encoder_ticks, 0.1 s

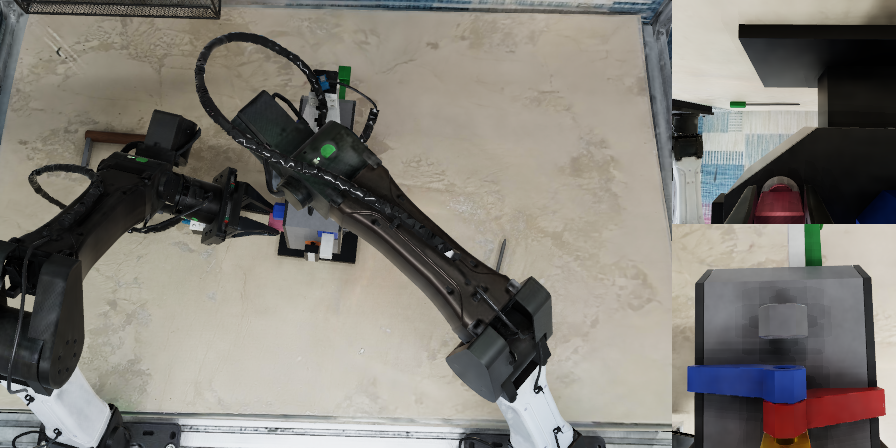R joints 47 125 127 -74 23 49, 376 13 198, 48 -5 -87, -9 -100 1, 76. L joints -13 108 66 -36 59 -105, 319 85 103, -8 -86 -50, 100 -9 -1, 24. Camera 33 -11 1002, 30 0 -95, 3 -100 1
2587,3467,3498,1210,2314,2602,76,1902,3276,2799,1641,2720,857,24

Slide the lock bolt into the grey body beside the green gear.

2587,3467,3498,1210,2314,2602,35,1898,3270,2796,1652,2714,851,14
